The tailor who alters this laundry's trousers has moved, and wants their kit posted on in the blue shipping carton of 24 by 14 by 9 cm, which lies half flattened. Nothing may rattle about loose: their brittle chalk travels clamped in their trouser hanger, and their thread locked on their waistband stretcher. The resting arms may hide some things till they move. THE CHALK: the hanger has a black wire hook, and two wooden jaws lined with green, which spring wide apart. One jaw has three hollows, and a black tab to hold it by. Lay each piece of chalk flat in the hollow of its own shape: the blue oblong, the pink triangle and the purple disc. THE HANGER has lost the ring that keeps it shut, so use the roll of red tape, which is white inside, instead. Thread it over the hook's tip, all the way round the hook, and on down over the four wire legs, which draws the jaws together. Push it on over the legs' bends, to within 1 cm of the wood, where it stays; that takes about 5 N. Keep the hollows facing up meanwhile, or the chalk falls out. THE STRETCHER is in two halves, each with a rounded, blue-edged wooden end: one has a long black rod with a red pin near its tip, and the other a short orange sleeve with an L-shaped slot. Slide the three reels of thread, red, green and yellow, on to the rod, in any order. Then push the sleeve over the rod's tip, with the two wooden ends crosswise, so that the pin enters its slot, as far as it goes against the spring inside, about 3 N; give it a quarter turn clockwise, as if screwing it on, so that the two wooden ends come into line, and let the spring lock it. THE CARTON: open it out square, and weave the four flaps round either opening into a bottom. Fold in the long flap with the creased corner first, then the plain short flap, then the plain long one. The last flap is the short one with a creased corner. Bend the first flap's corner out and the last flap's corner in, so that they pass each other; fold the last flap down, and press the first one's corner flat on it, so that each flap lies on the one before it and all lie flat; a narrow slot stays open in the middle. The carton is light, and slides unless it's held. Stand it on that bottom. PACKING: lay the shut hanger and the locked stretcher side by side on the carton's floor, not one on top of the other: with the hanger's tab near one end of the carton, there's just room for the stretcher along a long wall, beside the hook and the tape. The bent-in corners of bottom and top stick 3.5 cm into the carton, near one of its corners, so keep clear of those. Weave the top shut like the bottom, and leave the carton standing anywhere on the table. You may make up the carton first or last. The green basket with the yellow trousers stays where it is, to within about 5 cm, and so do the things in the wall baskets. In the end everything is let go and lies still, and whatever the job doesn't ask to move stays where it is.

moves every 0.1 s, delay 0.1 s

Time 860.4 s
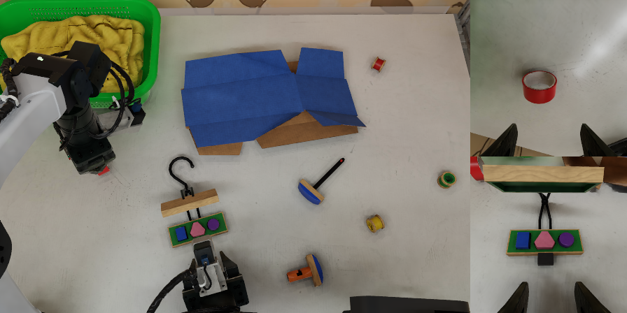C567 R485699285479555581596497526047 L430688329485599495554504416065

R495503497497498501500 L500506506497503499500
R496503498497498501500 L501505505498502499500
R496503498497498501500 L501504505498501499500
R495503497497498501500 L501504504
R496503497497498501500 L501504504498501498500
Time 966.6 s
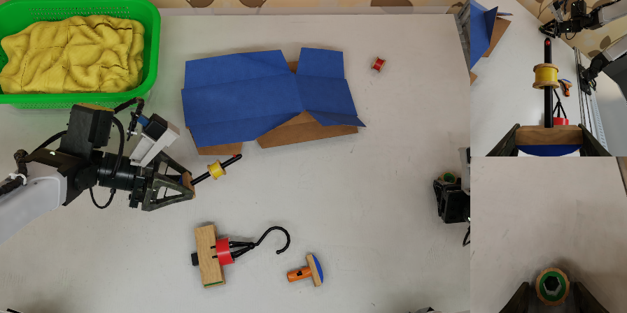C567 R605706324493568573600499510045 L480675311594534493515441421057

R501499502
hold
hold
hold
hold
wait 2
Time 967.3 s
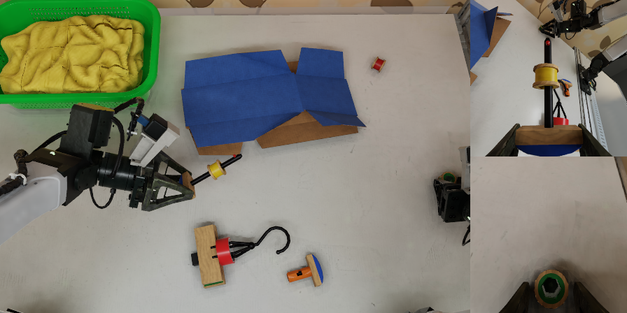C567 R605706325494568573600499509045 L480675311594534493515441421057

hold
hold
hold
R500499501500501500460
R500499501500500500460
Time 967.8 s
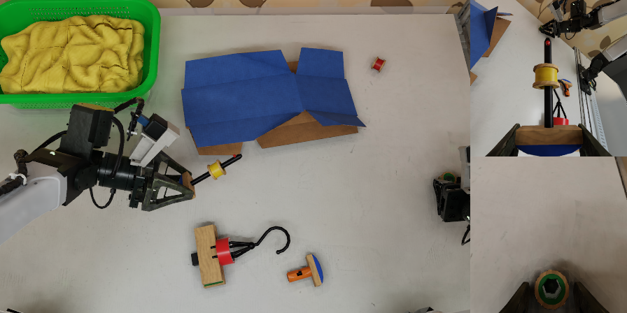C567 R605706325494568573600500508037 L480675311594534493515441421057

R500499501500500500473
R501499501500500500473
R501499501500500500473
R495483506501500503490
R488466511501501506490
R477462517501501511490
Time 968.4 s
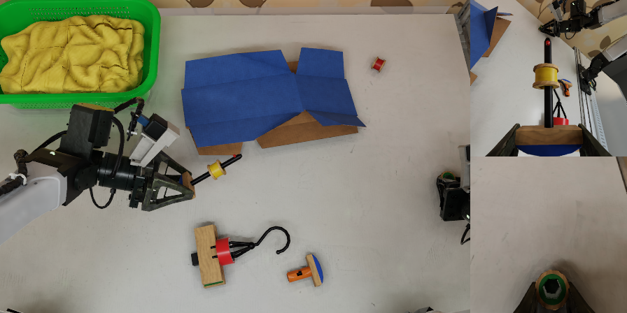C567 R604705326493568573600501508028 L480675311594534493515441421057

R469466520500501515490
R465480516498502519490
R462488513495502521490
R461485512495503521490
R461480515497502520490
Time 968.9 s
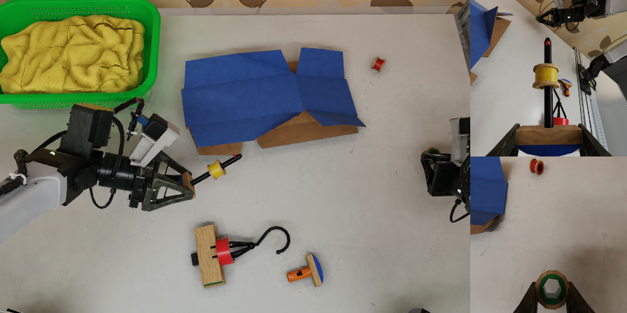C567 R592695334482566573598517508028 L480675311594534493515441421057

R461478513497502520490
R460476512496502520490
R459475511496502520490
R457473509496501520490
R457473506495501520490
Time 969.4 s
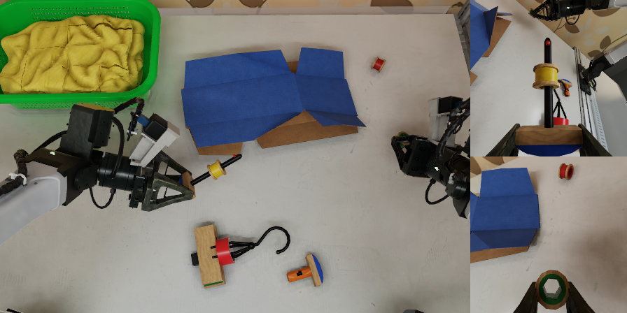C567 R575689340468565569591540505028 L480675311594534493515441421057

R457473505495501520490
R457473503494501519490
R456473501493500519490
R456472499493500518490
R456471497492500518490
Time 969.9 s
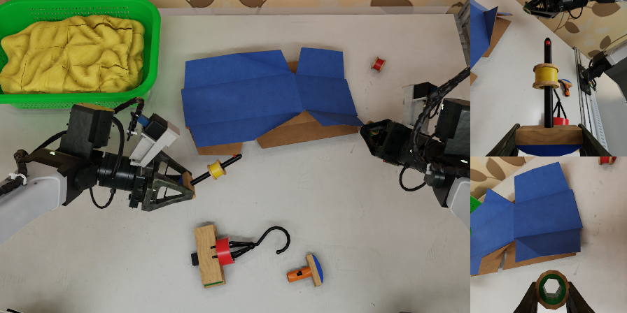C567 R559683342456564563582557500028 L480675311594534493515441421057

R456471495492500518490
R457471494491500518490
R457472491490500517490
R458471489490500516490
R458470488490499516490
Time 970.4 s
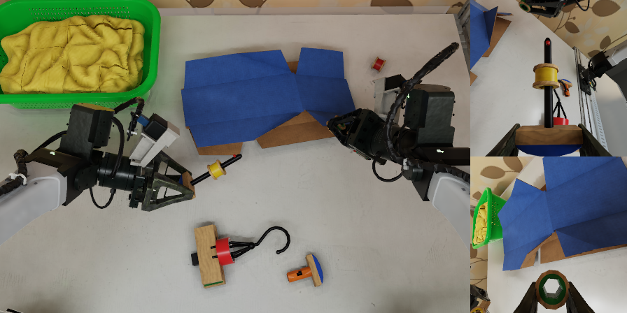C567 R540676340443562554569572491028 L480675311594534493515441421057

R459470486489499516490
R459470484489499515490
R460471482488499515490
R462471481488499514490
R466472482489499512490
